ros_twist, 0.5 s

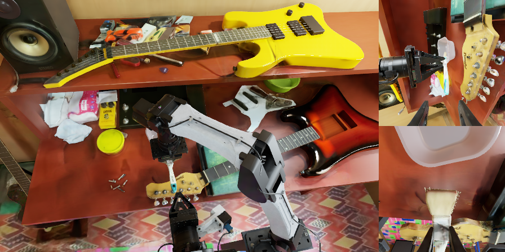R 281 -7 109, -12 1 -99, 6 -100 -2, 21. L 137 -17 169, 91 1 -41, -41 -1 -91, 40. Camera 14 16 794, 48 -14 -87, -17 -98 6

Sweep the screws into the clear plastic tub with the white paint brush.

right_twist: {linear: {x: 0.001, y: 0.000, z: 0.000}, angular: {x: 0.00, y: 0.00, z: 0.00}}
right_gripper: {position: 0.000}
left_twist: {linear: {x: 0.061, y: 0.008, z: -0.038}, angular: {x: 0.05, y: 0.01, z: 0.04}}
left_gripper: {position: 0.040}
